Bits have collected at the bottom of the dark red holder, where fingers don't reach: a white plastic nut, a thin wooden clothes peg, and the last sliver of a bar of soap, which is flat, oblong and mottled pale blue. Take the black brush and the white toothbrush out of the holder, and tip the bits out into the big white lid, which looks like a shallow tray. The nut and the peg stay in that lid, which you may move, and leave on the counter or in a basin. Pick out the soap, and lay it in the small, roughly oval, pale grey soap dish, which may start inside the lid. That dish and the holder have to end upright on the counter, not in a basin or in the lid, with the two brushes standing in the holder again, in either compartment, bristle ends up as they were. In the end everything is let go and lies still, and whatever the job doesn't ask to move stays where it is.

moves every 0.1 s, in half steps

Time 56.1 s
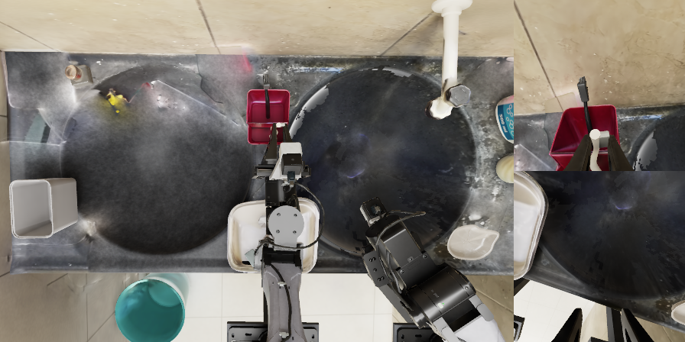C593 R561693204497600506591500542038 L508685262500515599599513498016

L499558486492500505500
L499550484494500505500
L499544484494500503530
L499542486494500503530
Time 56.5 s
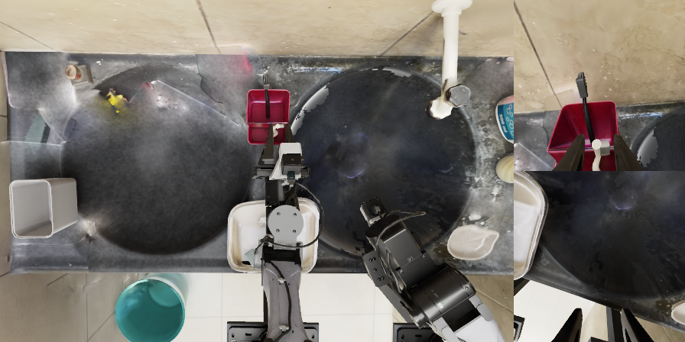C593 R561693204497600506591500542038 L508687262500515599599513498037

L499542486492500503518
L499544486492500503500
L501538488492500503500
L501522492
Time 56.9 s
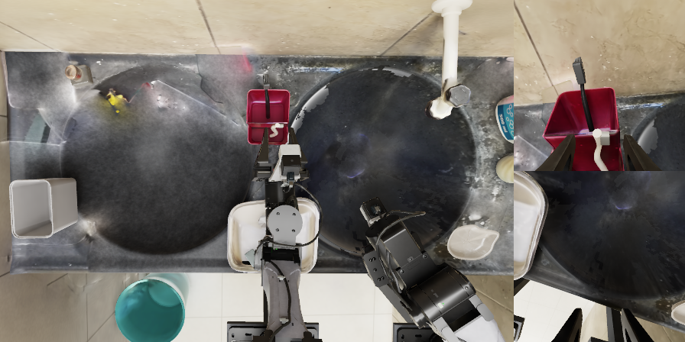C593 R561693204497600506591500542038 L508691260500518598599513498046

L500506498
hold
L499506488492498501500
L498512476482498500500
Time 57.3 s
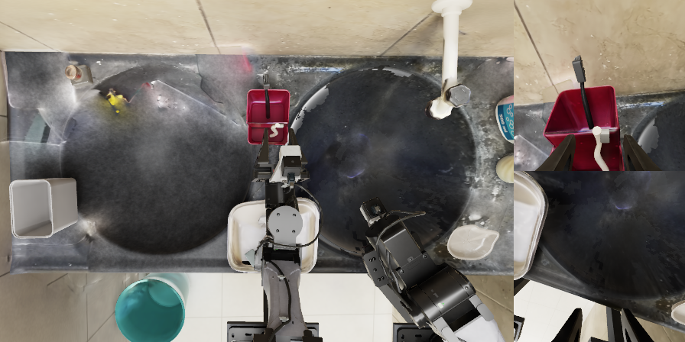C593 R561693204497600506591500542038 L508693259499519598599514498046

L495488459482496499500
L492454449486496497500
L477430442490490495500
L461436435487486493500
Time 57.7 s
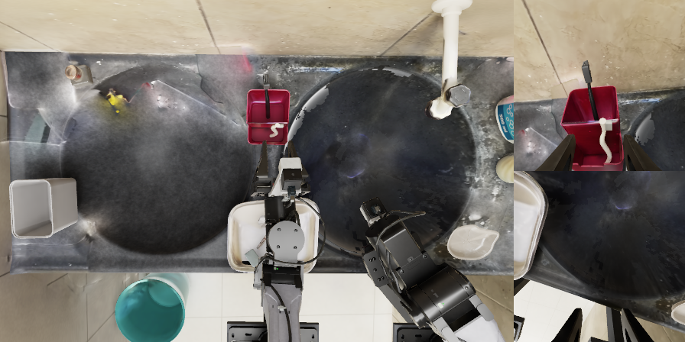C593 R561693204497600506591500542038 L507684252498522598599515499046

L422462423479476488500
L389482414473468486500
L359488408473458482500
L357486406476458480500
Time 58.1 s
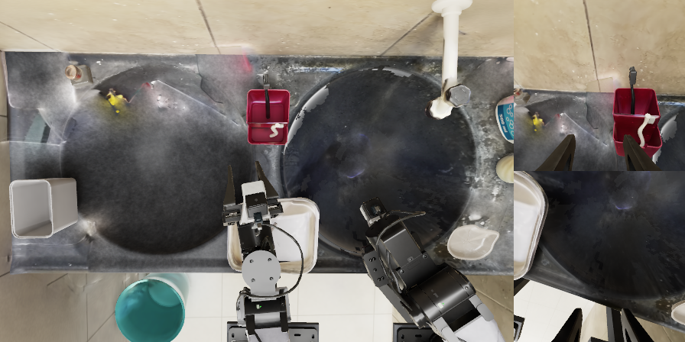C593 R561693204497600506591500542038 L489674241480526595598513517046

R483504491498508502500 L361484408478458478500
R467506481494516501500 L363478412482458476500
R422512469490516499500 L366466419488458477500
R385516464488512497500 L366456421494460477500
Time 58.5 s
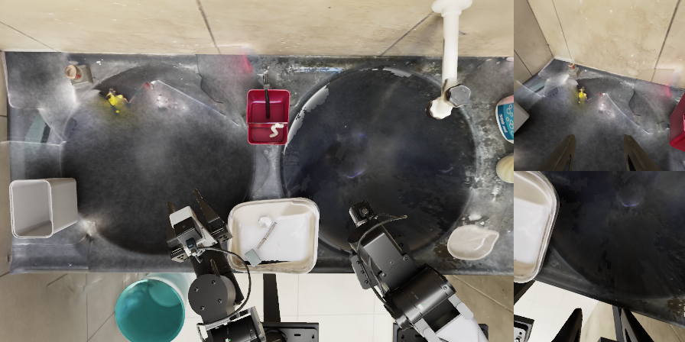C593 R554695202499600504592500540038 L463672226456535582589510544046

R359518458486508497500 L364458418496458478500
R355520452484508495500 L364462416498458476500
R367522453485512493500 L364468416498456478500
R375524454485512489500 L364480418496454478500
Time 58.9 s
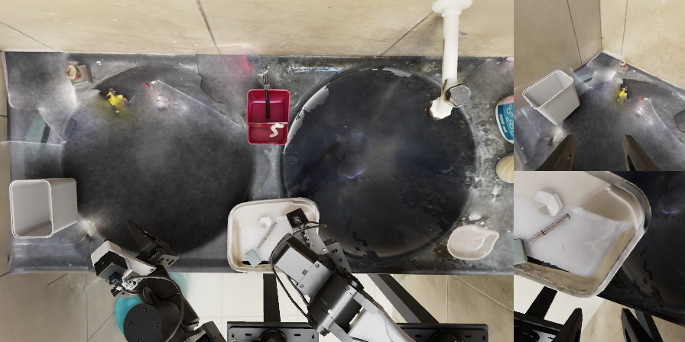C593 R527700196499600500590501543038 L437666212436539566573506568046

R387528456487510489500 L385486432498462478500
R395532459487508487500 L404484444500470482500
R414530467491508487500 L435478462503480488500
R428528474493506489500 L456474478505488492500
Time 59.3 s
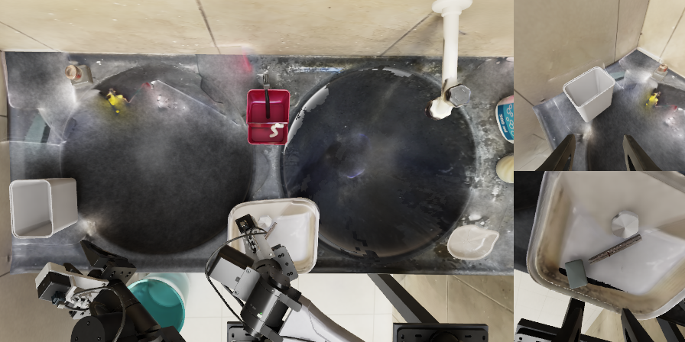C593 R506705192500600498590501543038 L422665203428544554562505579046

R455522482495504492500 L481478490507496493500
R471514490497502494500 L492480495506498495500
R495508494497502494500 L500482496506500495500
R506504495497504494500 L502482498506500495500
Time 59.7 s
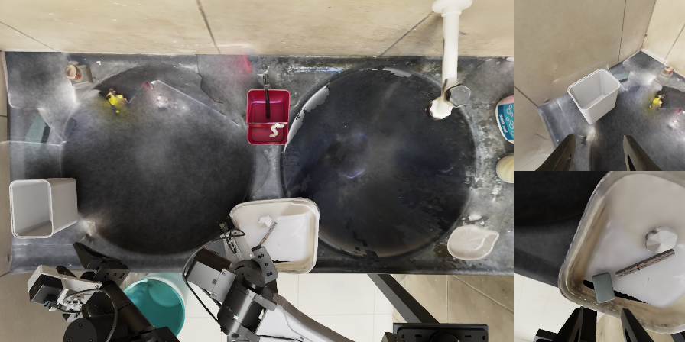C593 R497707191499600498590501544038 L419664202427544552560505580046

R517504493495504492500 L502482498506500495500
R517504493495504492500 L500482498507500493500
R515504493495502492500 L502484500506500495500
R512504495497502494500 L502488500504502496500
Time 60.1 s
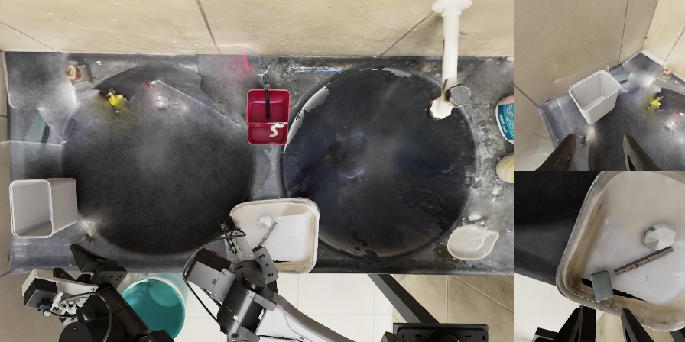C593 R498707190501600498590500543038 L419663202427545552560503580046

R512504495497502494500 L504496500
R510504497496502496500 L504498500
R508504497 L502494500
R504504500 L500492502
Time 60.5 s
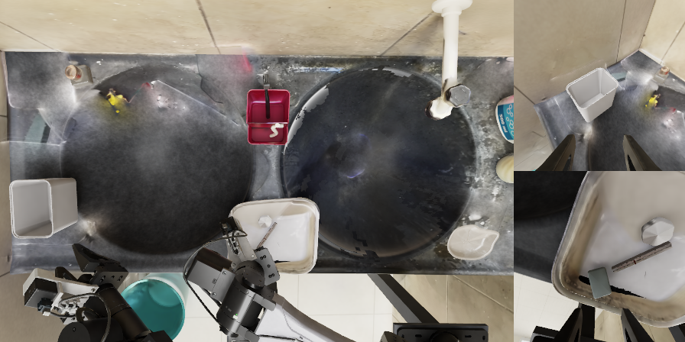C593 R499707190503600496590499543038 L419663202429546553560501580046

R502504500 L500492500
R502504502 L500492500
L500494500
L500494500
L500494500
L500494500
R482502495491490515500 L500494500
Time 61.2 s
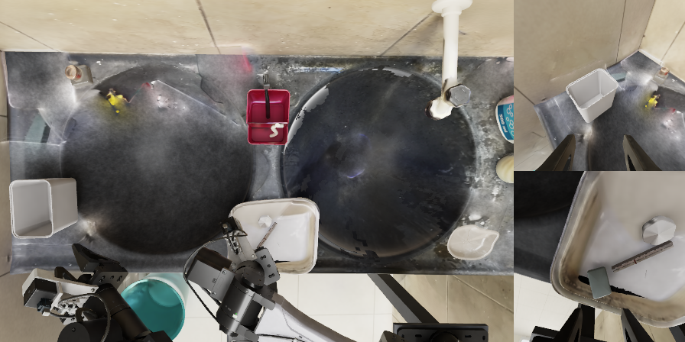C593 R499708189503600495590499543038 L419663202429546553560501580046

R465504489482480529500 L500496500
R471510492471476536500 L500496500
R479504506468476542500 L500496500
R488502519472482542500
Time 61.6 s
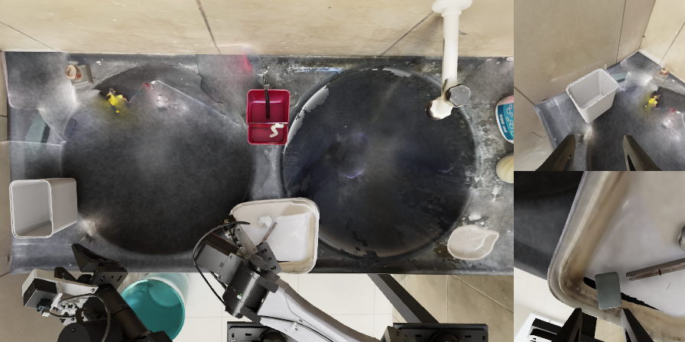C593 R499715187496598479587514547038 L419663202429546553560501580046

R488496525478486542500
R481494514491490535500
R476492504498492528500
R472486500504494524500
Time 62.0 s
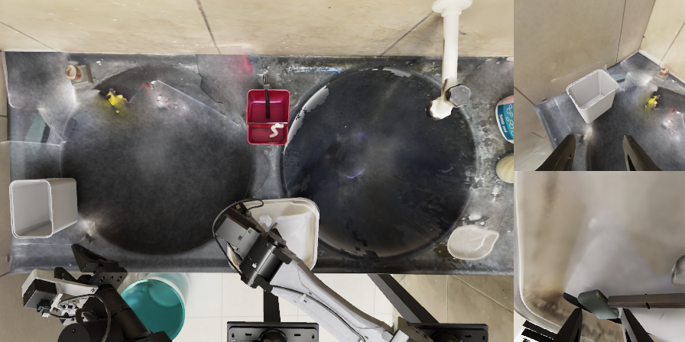C593 R502720190490595469586524545038 L419663202429546553560501580046

R472490496506494521500
R477494492503492516500
R481498488501492514500
R481498488501492512500
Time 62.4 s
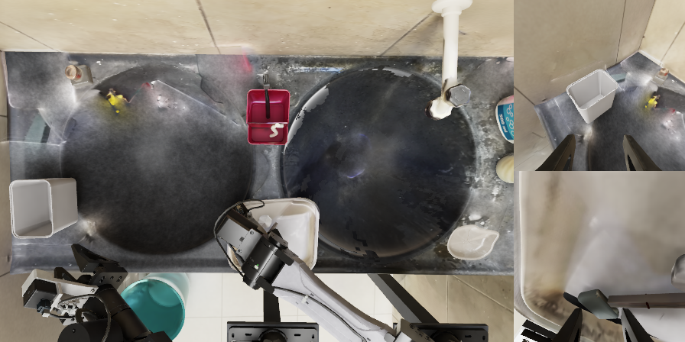C593 R502720190489595470586524545038 L419663202429546553560501580046

R481498488501492512500
R481498488501492512500
R481496488501492512500
R481496488501492512495
R483498489501492512495
R483498489499492512493
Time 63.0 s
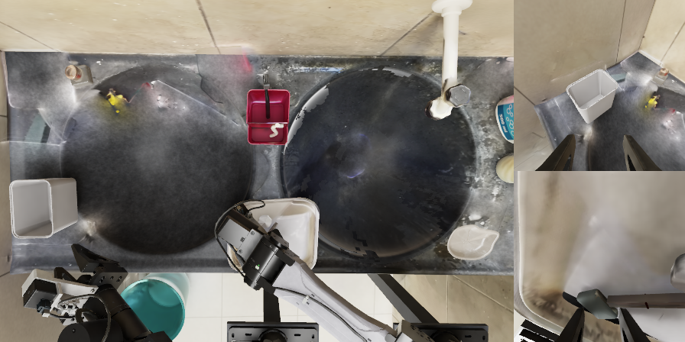C593 R502720190489595470585525546033 L419663202429545553560501580046

R481496488499492512493
R481496488499494510493
R483496491499496508493
R485496493501496506493
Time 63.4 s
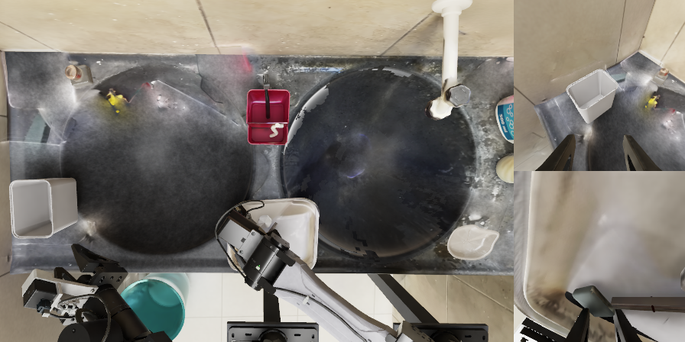C593 R501720189487594469584527547023 L419663202429545553560501580046

R486494495501498506493
R494494500502498502493
R496494500500500502493
R496494500500500502493
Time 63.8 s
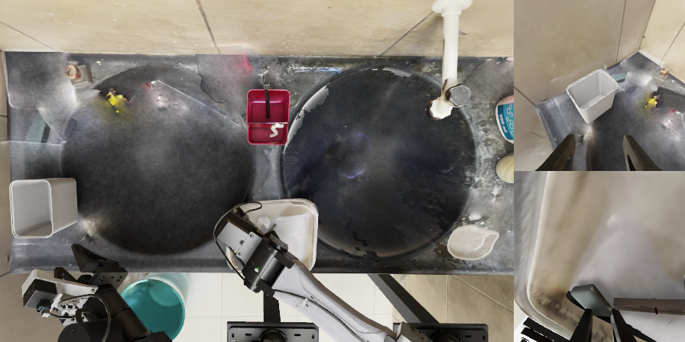C593 R500720188486594470583528548018 L419663202429545553560501580046

R496494500500500502493
R496494500500500502506
R496496500
R510482499498498496500
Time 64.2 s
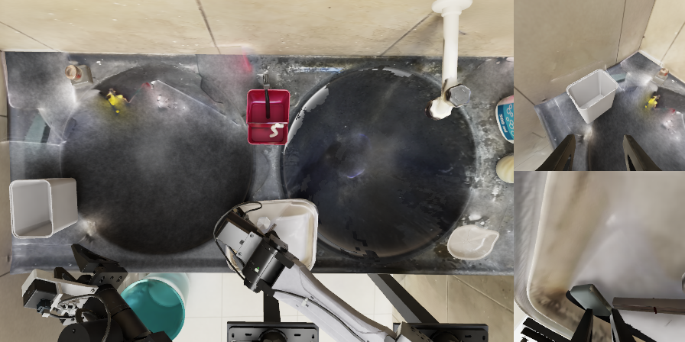C593 R500720188486594470583528548017 L419663202429545553560501580046

R524468496499496492500
R510440523508500503500
R494414550519504514500
R542406550523510514500
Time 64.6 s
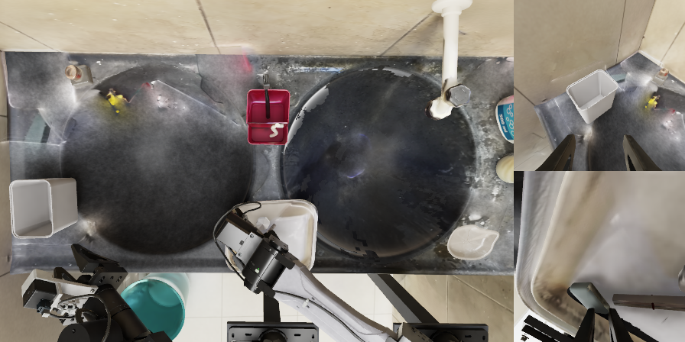C593 R500718189484594471581529550014 L419663202429545553560501580046

R594400548527514512506
R649408541530518506500
R668424552532524503500
R670448556534526501506
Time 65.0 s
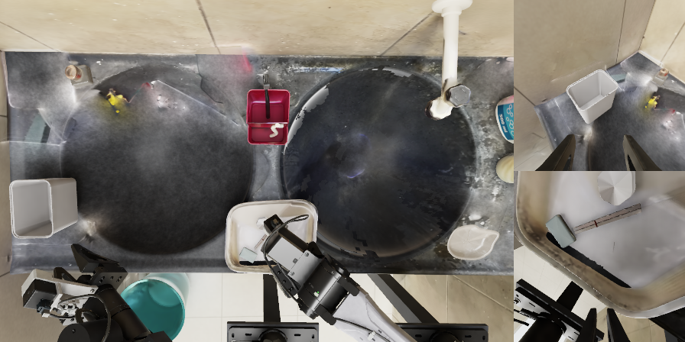C593 R521707188478595478583530547010 L419663202429545553560501580046

R668462552534524497500
R669470548535522493500
R667472548535520491506
R667478548533520489500
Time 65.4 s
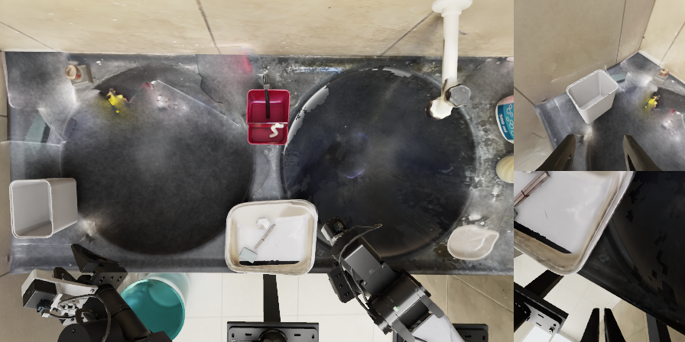C593 R546704190476597490588526541005 L419663202429545553560501580046

R669484544531518485500
R669492542530518480506
R669496540528516478500
R669500540528516476500
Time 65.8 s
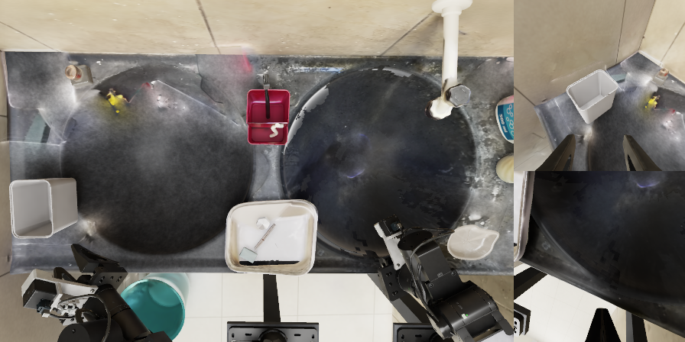C593 R569704194478597502592520533000 L419663202429545553560501580046

R669502538526514476506
R670502534526514476500
R668500532524514476500
R664500526522516476500
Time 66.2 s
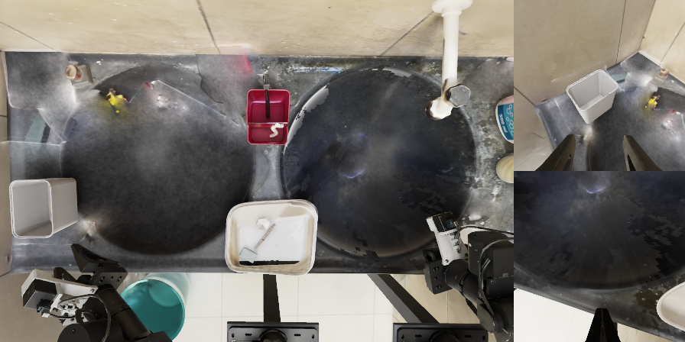C593 R590706197482598513596514526000 L419663202429545553560501580046

R661500521520518478500
R645500514516518477500
R630500509512518479500
R596496500506516480500
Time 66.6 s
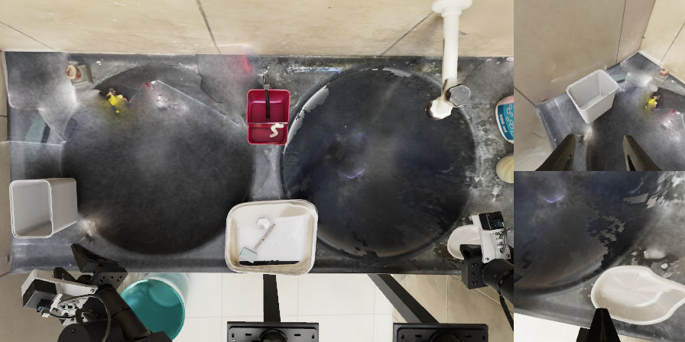C593 R610708200489597522598508516000 L419663202429545553560501580046

R573498492499516484500
R551498488497512486500
R539498487495510488500
R535498489495510488500
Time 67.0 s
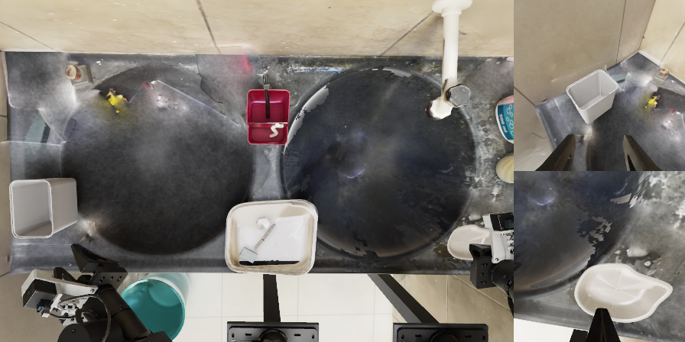C593 R615708200491597524599506513000 L419663202429545553560501580046

R533496489495510488500
R533496489495510488500
R533496489495510488500
R529496490495508490500
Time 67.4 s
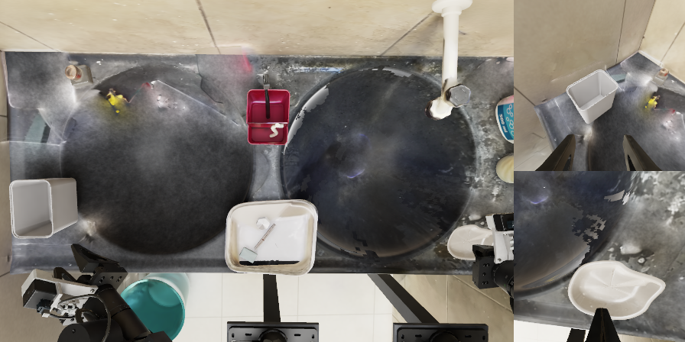C593 R617708199495597523599503511000 L419663202429545553560501580046

R519496494497506494500
R510496495
R504494498
R502494500
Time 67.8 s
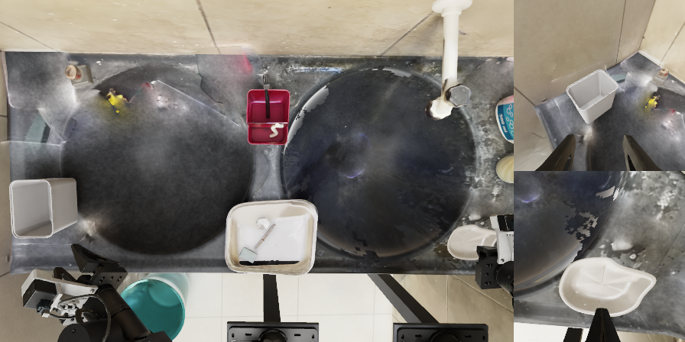C593 R619708199497597523600501509000 L419663202429545553560501580046

R500494502
R500494502
R500494504
R500494504
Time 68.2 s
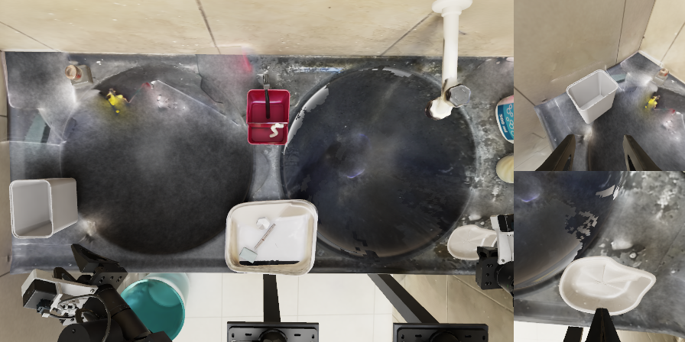C593 R619708199497597522600501509000 L419663202429545553560501580046

R500496504
hold
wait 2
R485500489494502500514
R470500477488504499506
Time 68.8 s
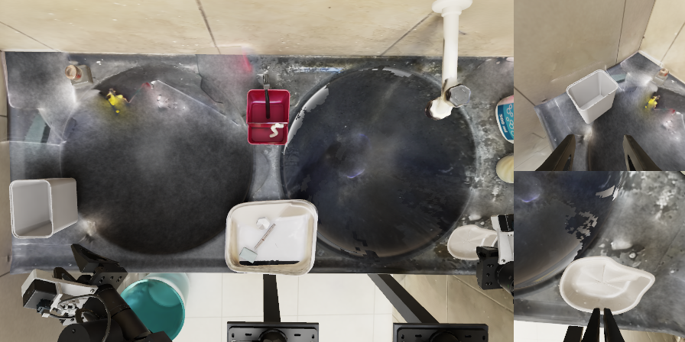C593 R619707198497598521600501509006 L419663202429545553560501580046

R428492478488492499500
R389484483490478499500
R363478487492468499513
R355478486492466499513
